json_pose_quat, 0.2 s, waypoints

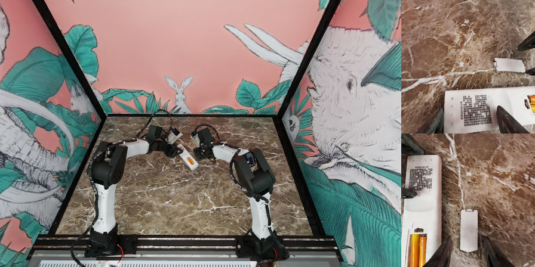R 439 -46 35, 45 31 -84, 57 -82 0, 41. L 472 70 27, 34 -68 -65, -80 -57 17, 64. Camera -119 -57 880, 63 0 -77, 1 -100 0
{"right": {"position": [0.439, -0.046, 0.035], "rotation": [0.086, -0.914, -0.289, -0.272], "gripper": 0.041}, "left": {"position": [0.472, 0.070, 0.027], "rotation": [0.258, 0.823, -0.385, 0.328], "gripper": 0.064}}

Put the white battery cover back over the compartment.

{"right": {"position": [0.442, -0.045, 0.038], "rotation": [0.086, -0.911, -0.289, -0.283], "gripper": 0.042}, "left": {"position": [0.474, 0.071, 0.028], "rotation": [0.253, 0.825, -0.381, 0.332], "gripper": 0.063}}
